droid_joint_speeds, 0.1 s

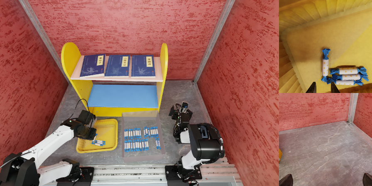R joints -1 91 15 62 11 6, 372 -344 115, 95 -21 -23, -23 -97 -5, 93. L joints -18 67 39 -49 -3 -7, 206 246 72, 21 -2 -98, -19 -98 -2, 20. Camera -118 -62 887, 63 0 -77, -1 -100 -1

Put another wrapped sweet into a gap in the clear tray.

[0.00, 0.00, 0.00, 0.00, 0.00, 0.00, 0.00, 0.03, 0.03, -0.11, 0.12, -0.03, 0.02, 0.77]
